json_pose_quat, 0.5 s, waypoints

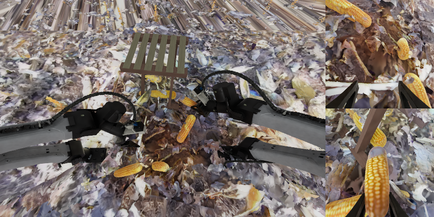R 238 -184 96, 44 50 -75, 73 -68 -4, 36. L 64 106 96, -23 -68 -70, -97 12 21, 68. Camera -34 -1 621, 44 -1 -90, -1 -100 1
{"right": {"position": [0.238, -0.184, 0.096], "rotation": [0.156, -0.860, -0.365, -0.319], "gripper": 0.036}, "left": {"position": [0.064, 0.106, 0.096], "rotation": [0.345, 0.641, -0.662, 0.176], "gripper": 0.068}}

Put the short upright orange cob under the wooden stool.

{"right": {"position": [0.300, -0.189, 0.091], "rotation": [0.232, -0.779, -0.449, -0.370], "gripper": 0.000}, "left": {"position": [0.002, 0.079, 0.084], "rotation": [0.350, 0.656, -0.645, 0.174]}}
